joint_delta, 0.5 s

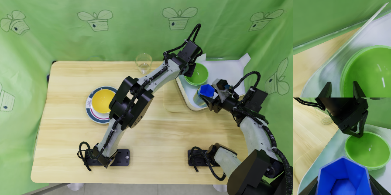R joints -26 69 26 -13 -58 -51, 277 -210 119, 64 62 -44, 69 -72 -1, 60. L joints -41 129 101 -32 0 -18, 418 -135 71, 39 -34 -86, -42 -89 16, 29. Camera 21 44 830, 31 1 -95, 1 -100 -1

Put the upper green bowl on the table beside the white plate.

R500500504497499498459 L500500500501500500471
